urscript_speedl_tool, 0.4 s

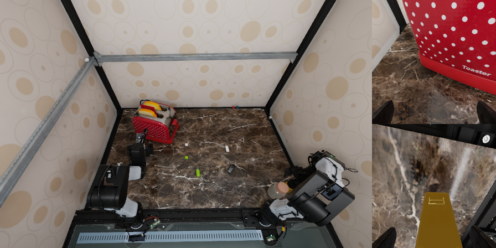R 534 797 250, -7 100 -1, 20 0 -98, 84. L -273 797 487, -24 41 88, 97 15 20, 94. Camera 873, 0 78 63, 100 0 0

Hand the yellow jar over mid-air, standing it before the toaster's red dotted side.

speedl(in_tool([-0.001, 0.001, -0.001, 0.00, 0.00, 0.00]), a=5) # right
rq_move(29) # right
speedl(in_tool([0.000, 0.000, 0.000, 0.00, 0.00, 0.00]), a=5) # left
rq_move(0) # left
